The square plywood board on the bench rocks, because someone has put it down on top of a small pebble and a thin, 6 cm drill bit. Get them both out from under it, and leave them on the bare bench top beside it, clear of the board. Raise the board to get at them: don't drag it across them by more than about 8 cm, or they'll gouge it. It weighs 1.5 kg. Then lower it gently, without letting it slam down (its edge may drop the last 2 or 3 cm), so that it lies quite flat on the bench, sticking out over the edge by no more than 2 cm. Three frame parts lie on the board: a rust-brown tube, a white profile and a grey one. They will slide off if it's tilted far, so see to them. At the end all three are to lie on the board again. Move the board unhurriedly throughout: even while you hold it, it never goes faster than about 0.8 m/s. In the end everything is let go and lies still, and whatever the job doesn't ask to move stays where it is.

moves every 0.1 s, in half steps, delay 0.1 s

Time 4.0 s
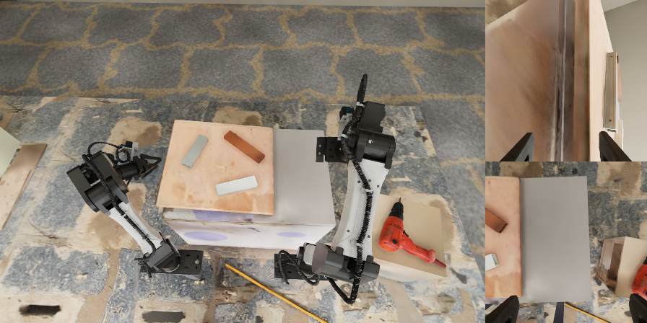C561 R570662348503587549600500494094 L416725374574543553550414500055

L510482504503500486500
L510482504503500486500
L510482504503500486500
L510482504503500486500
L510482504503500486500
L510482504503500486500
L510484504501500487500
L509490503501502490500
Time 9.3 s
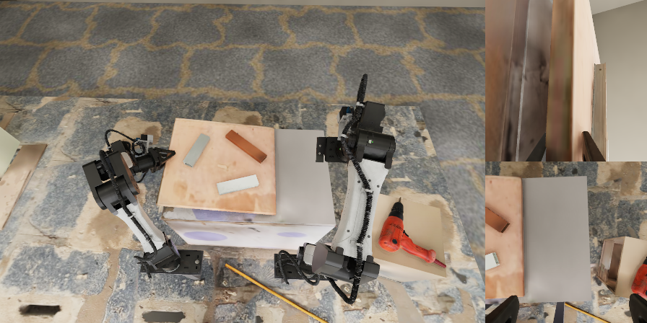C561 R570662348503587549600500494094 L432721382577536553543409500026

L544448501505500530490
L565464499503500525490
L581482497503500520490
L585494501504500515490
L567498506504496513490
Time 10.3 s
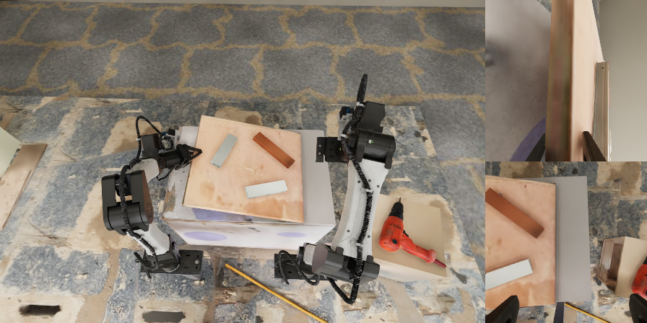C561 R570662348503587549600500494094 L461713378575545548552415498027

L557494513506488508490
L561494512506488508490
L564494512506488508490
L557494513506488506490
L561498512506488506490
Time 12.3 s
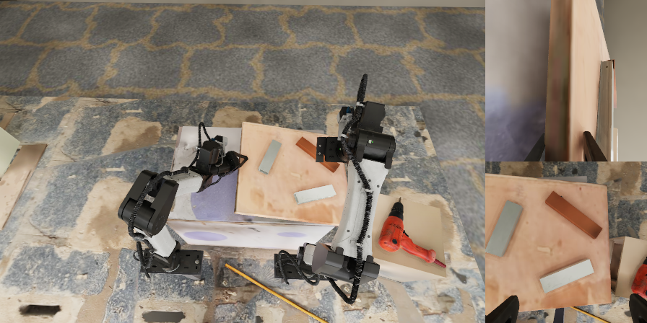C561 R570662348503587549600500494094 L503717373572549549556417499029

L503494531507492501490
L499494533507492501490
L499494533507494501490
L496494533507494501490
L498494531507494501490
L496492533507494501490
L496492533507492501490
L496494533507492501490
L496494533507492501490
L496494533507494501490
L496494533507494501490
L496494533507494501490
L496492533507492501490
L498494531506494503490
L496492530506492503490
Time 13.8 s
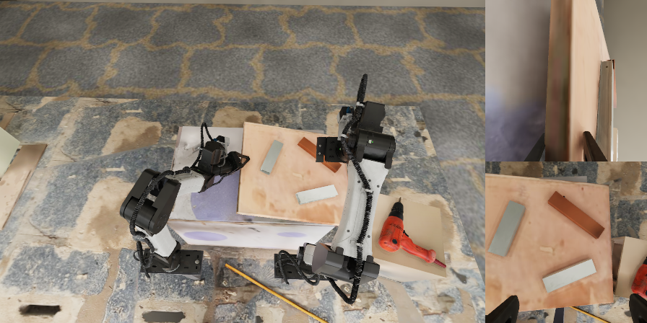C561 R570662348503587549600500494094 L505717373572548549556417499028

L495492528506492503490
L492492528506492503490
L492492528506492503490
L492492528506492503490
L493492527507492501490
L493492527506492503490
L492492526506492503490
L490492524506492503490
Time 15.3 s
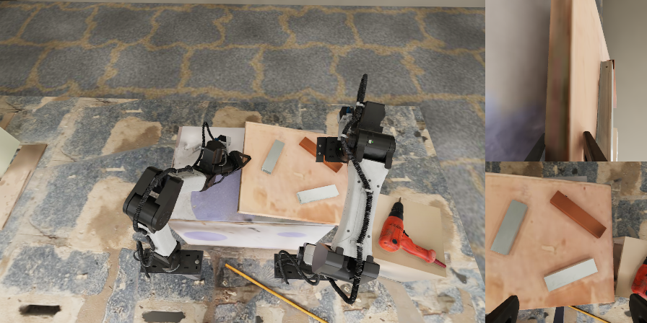C561 R570662348503587549600500494094 L506718374573548548555417498029

L480542517506492503500
L479538513504492504514
L480530509504492501500
L482508507507496496510
L483486512511500491500
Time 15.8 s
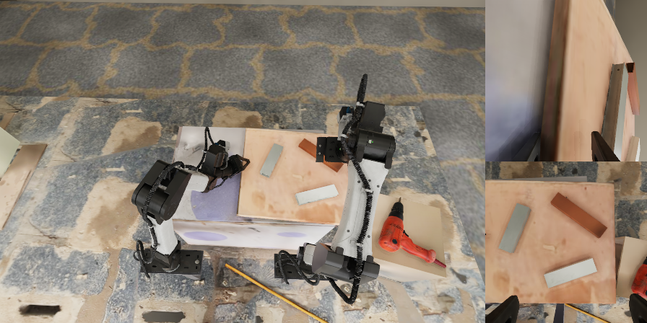C561 R570662348503587549600500494094 L504728375568553550561420502043

L472486512510500490500
L459486513508500491500
L446482512508498491500
L448478505508502491500
L456464494494498497510
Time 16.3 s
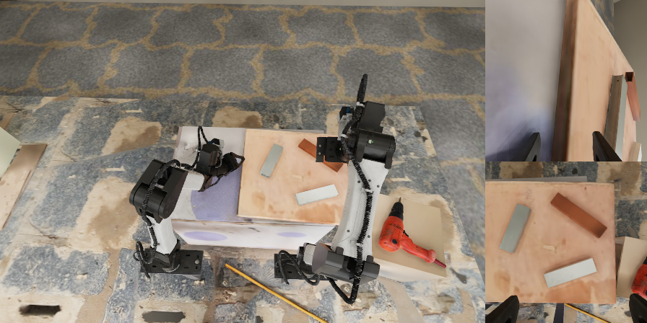C561 R570662348503587549600500494094 L497728378567552554560420502044

L457448489482492505510
L466448486472486512505
L470456493468480516500
L469480492462474519500
L463502484454470519500
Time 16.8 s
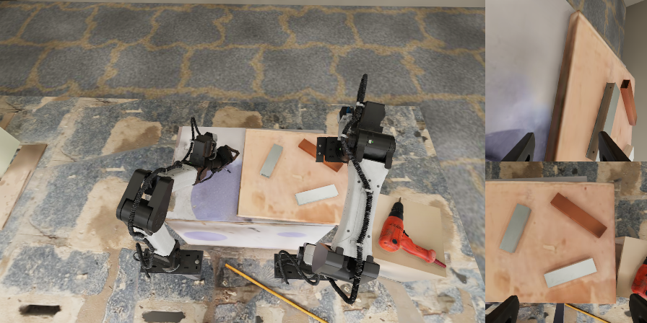C561 R570662348503587549600500494094 L491719379560561553565425513054

L469506478452470521500
L470498479454468519500
L471496483456468519500
L470502482455466521500
L469512478451466522500
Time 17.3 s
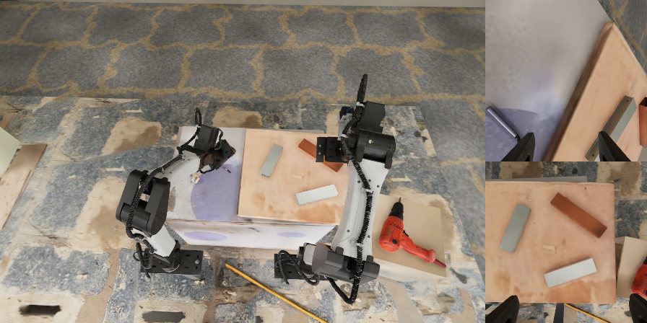C561 R570662348503587549600500494094 L488716379542579545571440538054

L468524475448466522500
L467526471447464523500
L466524469448464525500
L466520469448464525500
L464520468448464525500
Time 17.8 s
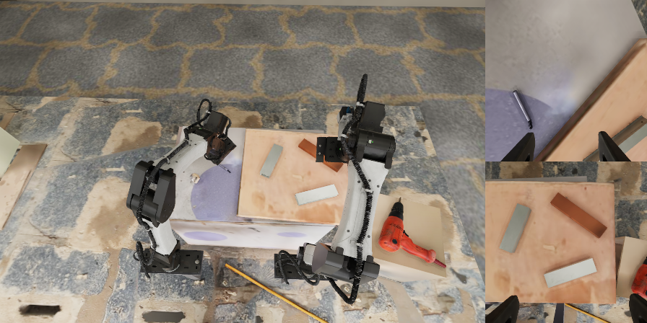C561 R570662348503587549600500494094 L485715379524592530569462561054

L464520465448464525500
L463518461448464528500
L465516458451466525500
L468516458455468523500
L471516458465476516500
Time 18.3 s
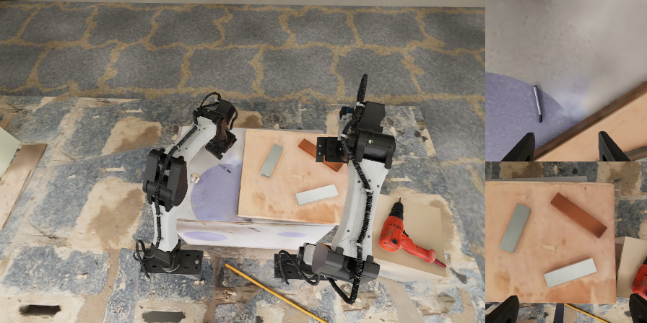C561 R570662348503587549600500494094 L483715380508599512561485578054

L474516461473482513500
L478516465480486509500
L484514473483488506500
L488512480487490504500
L488512480487490504500
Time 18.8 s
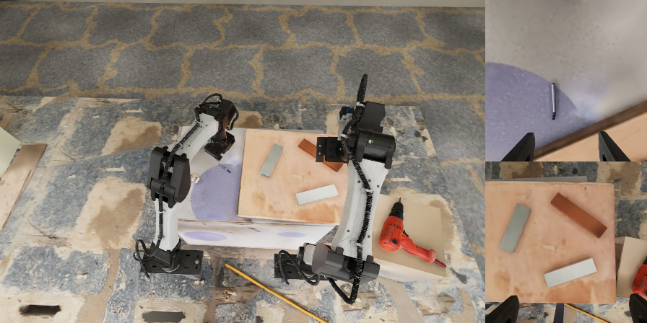C561 R570662348503587549600500494094 L481716377503600505558495581054

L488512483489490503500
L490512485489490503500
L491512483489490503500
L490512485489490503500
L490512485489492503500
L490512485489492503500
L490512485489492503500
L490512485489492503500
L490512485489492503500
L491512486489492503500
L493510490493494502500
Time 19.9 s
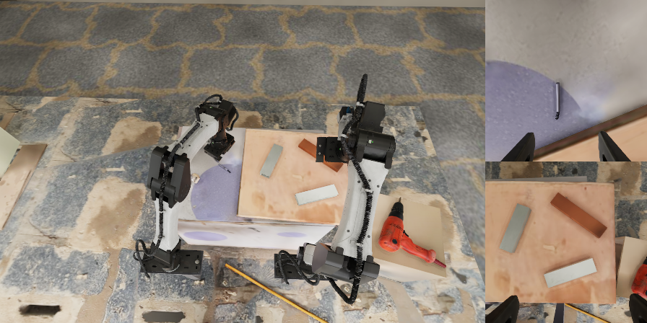C561 R570662348503587549600500494094 L480716376501600502557497582054

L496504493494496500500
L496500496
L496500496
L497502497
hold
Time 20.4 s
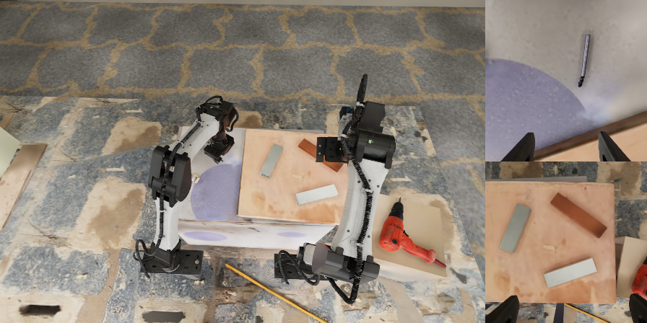C561 R570662348503587549600500494094 L480717375500600500556500583054

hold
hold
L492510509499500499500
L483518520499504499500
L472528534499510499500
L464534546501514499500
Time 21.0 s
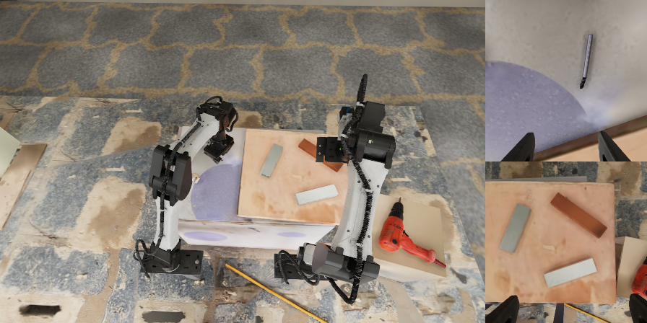C561 R570662348503587549600500494094 L479719376500600499556501583054

L465542547503516497500
L474548547504518496500
L488550538507516496500
L499552530507512496500
L505546521507510496500
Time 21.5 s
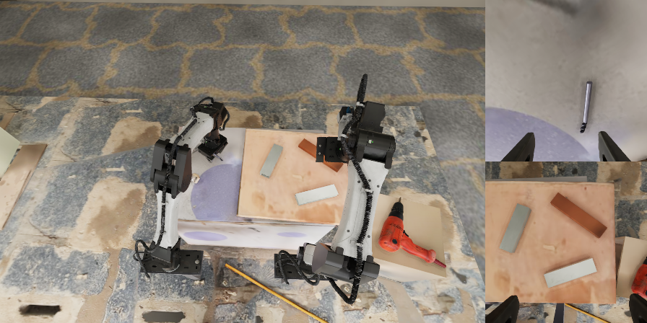C561 R570662348503587549600500494094 L472727382499600496560503580054

L502548510506506497500
L500548503503506497500
L500546503
L500538506
L501534504
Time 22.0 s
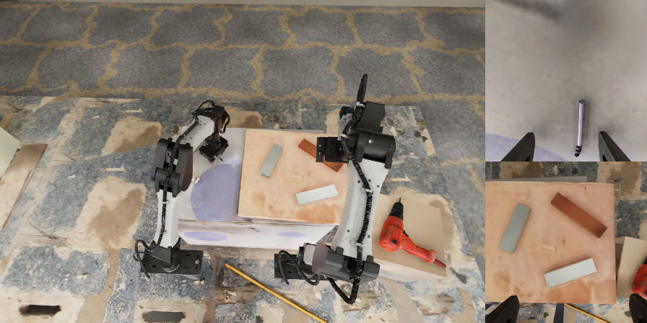C561 R570662348503587549600500494094 L472733383500600498562501579054

L500534503
L500538500
L500538500501504499495
L500538500501504499495
L499538499500504500490
L497536497500504500490
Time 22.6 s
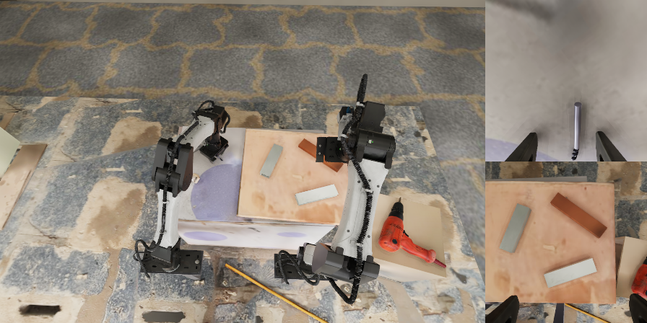C561 R570662348503587549600500494094 L473734384501600499562500579048

L494536494497502500490
L494536492497502500490
L494536492497502500490
L494536492497502500490
L496536493497502500490
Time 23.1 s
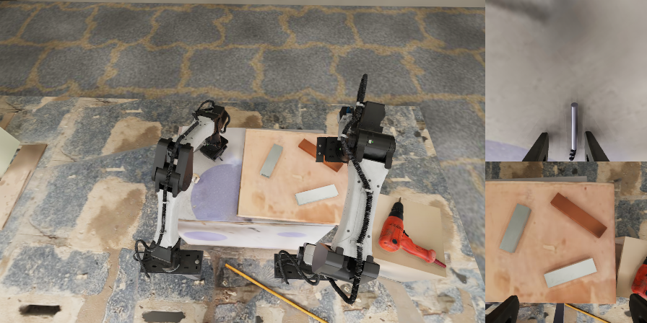C561 R570662348503587549600500494094 L473734384501600500562499578029

L496536493497502500490
L496536493497502500490
L496536493497502500491
L496536493497502500492
L496536493497502500494
